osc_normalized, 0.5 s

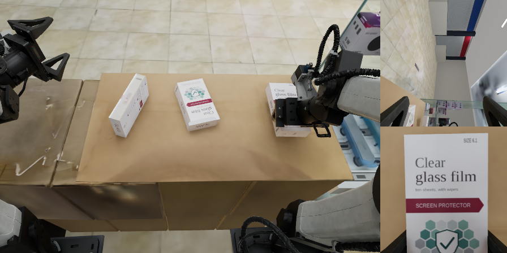R 304 -327 50, 47 0 -88, -4 -100 -2, 82. L 449 259 183, 86 -51 -2, 3 0 100, 93. Camera -52 -20 558, 55 -6 -84, -5 -100 4

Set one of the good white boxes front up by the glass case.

[-0.001, -0.001, 0.005, -0.002, -0.001, -0.007, -0.69, 0.000, 0.000, 0.000, 0.000, 0.000, 0.000, -0.99]
